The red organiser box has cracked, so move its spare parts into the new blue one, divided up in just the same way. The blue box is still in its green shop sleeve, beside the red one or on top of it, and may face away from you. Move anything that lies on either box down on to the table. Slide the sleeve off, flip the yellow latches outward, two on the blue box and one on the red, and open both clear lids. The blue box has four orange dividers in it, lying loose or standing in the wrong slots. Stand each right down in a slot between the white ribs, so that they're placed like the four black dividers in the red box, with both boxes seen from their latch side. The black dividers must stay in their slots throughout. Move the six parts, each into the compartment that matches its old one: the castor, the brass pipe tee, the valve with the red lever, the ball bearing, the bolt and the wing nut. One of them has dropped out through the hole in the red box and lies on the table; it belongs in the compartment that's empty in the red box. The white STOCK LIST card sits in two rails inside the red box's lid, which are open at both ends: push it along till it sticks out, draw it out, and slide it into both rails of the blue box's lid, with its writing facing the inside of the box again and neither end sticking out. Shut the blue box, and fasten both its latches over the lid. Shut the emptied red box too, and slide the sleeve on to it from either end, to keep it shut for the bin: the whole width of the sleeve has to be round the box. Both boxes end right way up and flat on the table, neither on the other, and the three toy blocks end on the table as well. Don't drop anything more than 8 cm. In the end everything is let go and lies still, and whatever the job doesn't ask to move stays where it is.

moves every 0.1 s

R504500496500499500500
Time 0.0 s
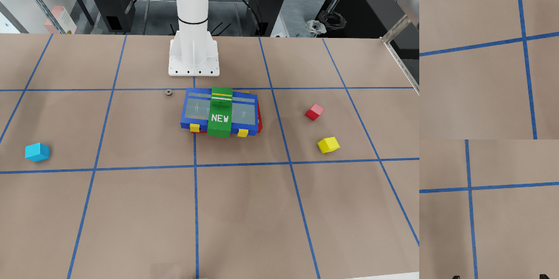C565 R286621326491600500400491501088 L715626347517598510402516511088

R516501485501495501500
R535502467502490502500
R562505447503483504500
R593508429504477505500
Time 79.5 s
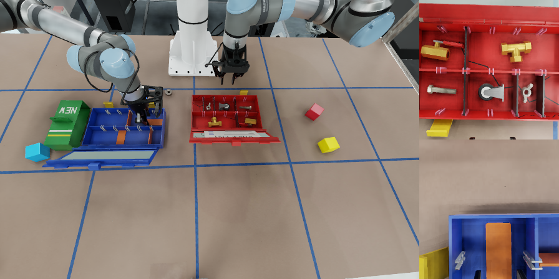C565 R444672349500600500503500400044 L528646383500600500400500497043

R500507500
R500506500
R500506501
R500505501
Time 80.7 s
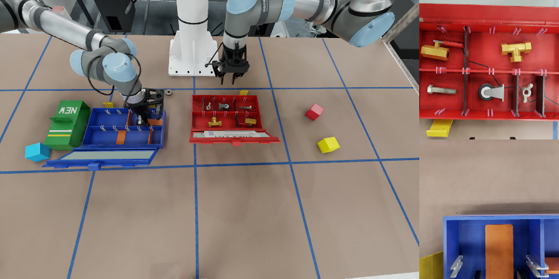C565 R444676349500600500503500400044 L528646383500600500400500497043

R500504500
R500503500
R500503500
hold
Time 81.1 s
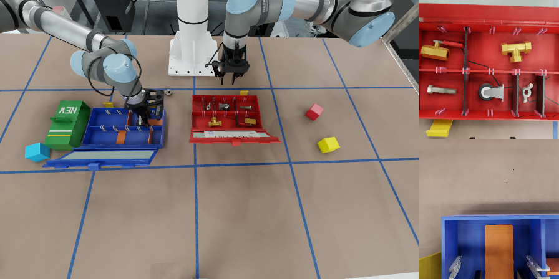C565 R444677349500600500503500400044 L528646383500600500400500497043

hold
hold
R500500501
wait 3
R500499501500499500460
R500499501500499500460
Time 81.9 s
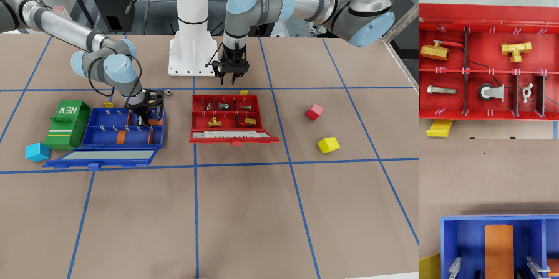C565 R444677349500600500503500400044 L528646383500600500400500497043

R500499501500499500460
hold
R499500500500500500470
R499500500500500500470
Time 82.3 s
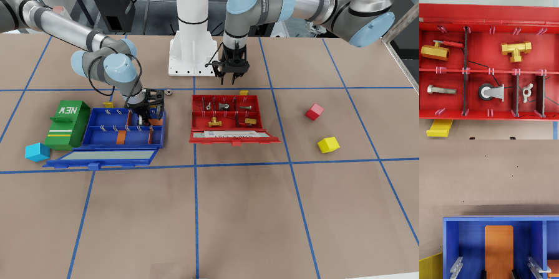C565 R444677349500600500503500400031 L528646383500600500400500497043

R499500500500500500470
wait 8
R500498500
R500495501
R500493502
R500490503
R500486502
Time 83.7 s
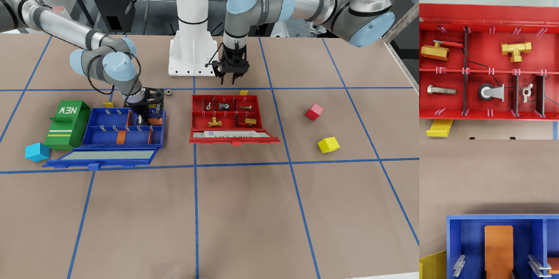C565 R444675350500600500504500400031 L528646383500600500400500497043

R500482501
R500479500
R500478500
R500476500
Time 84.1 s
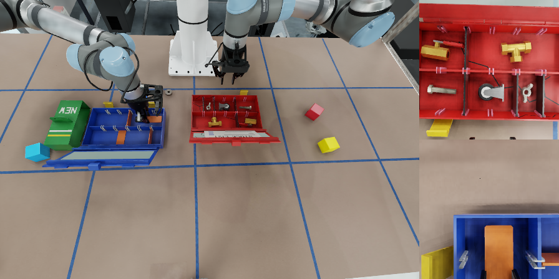C565 R444671350500600500503500400031 L528646383500600500400500497043

R500476500
R500475500
R500476500
R500482500
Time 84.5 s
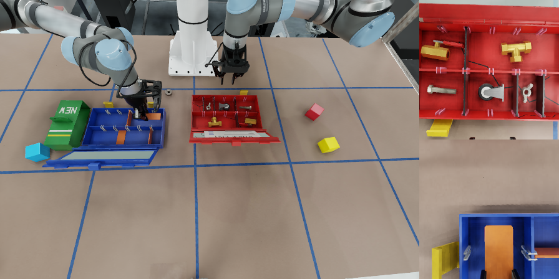C565 R444665350500600500503500400031 L528646383500600500400500497043

R500487500
R501492500
R501496499
R501498499
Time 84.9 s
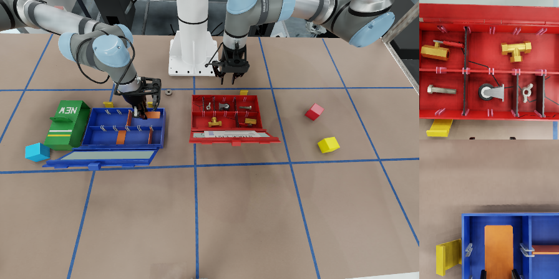C565 R443663350500600500503500400031 L528646383500600500400500497043

R501498499
R501498500
hold
hold
hold
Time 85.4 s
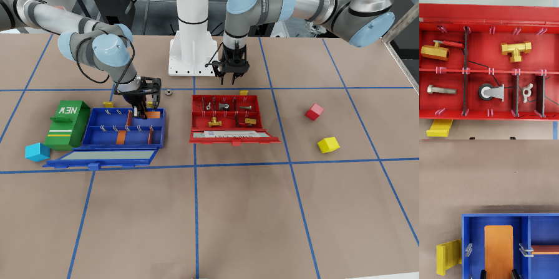C565 R444663350500600500503500400031 L528646383500600500400500497043

hold
R507494500500501496490
R522475501500501487490
R541449503500501475490
R553423508501500465490
R555408513502499461490
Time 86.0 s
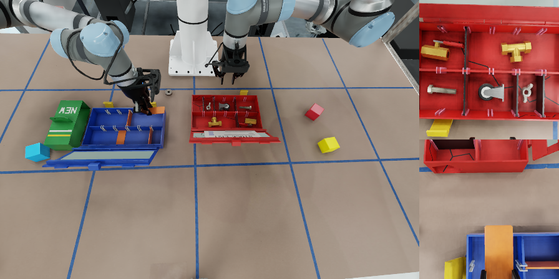C565 R452653351517599500503500400031 L528646383500600500400500497043

R546414514502498465490
R531436512501498475490
R517459509501498484490
R508478505500499492490
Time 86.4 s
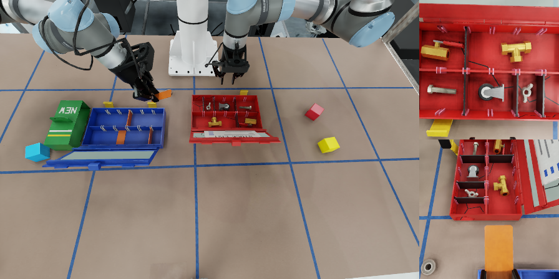C565 R461636354540592502504500400031 L528646383500600500400500497043

R503490503500500496490
R501496501
hold
hold
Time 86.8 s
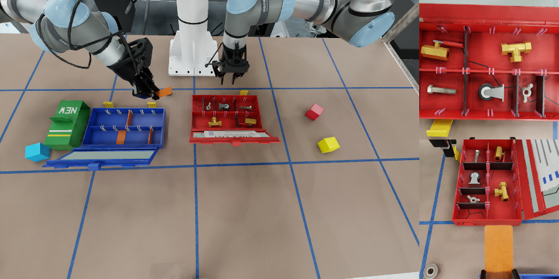C565 R462634354542591502504500400031 L528646383500600500400500497043

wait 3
L499500499
L494501497500500503500
L487502494499499505500
L477502489499498508500
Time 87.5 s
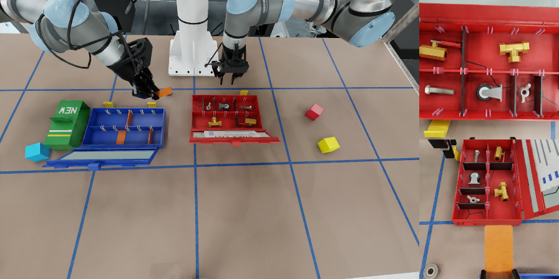C565 R462634354542591502504500400031 L527647383499600500400499497043

L469503484498497512500
L460503480498497515500
L453502476497496518500
L447501473497496521500
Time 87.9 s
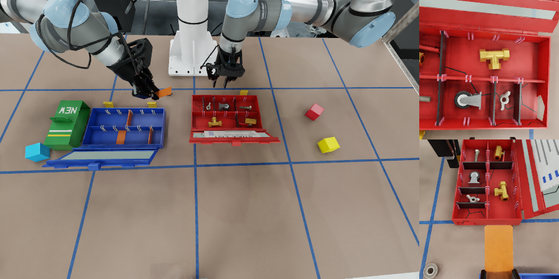C565 R462634354542591502504500400031 L518647379487599498401487494043

L443499471497496523500
L440496469497496525500
L439492468497497527500
L440488467497497528500
